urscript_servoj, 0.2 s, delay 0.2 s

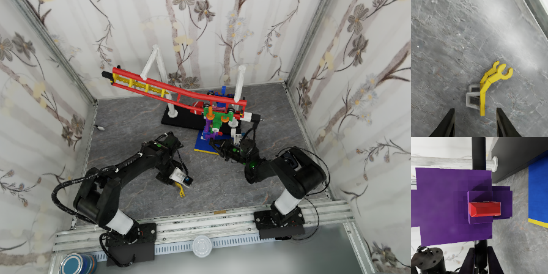R joints 27 94 22 63 -23 84, 322 -67 129, 63 76 -17, -7 -16 -98, 14. L joints -36 93 59 -55 16 91, 195 110 61, -16 -21 -97, -79 62 0, 45. Camera -129 -4 961, 50 -3 -86, -10 -99 -2
servoj([0.4664, 1.6402, 0.3882, 1.0976, -0.4088, 1.4589]) # right
rq_move(219) # right
servoj([-0.6329, 1.6264, 1.0251, -0.9594, 0.2788, 1.5844]) # left
rq_move(137) # left

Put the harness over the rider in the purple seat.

rq_move(255) # right
servoj([-0.6503, 1.6675, 0.9979, -0.8983, 0.2794, 1.5794]) # left
rq_move(136) # left
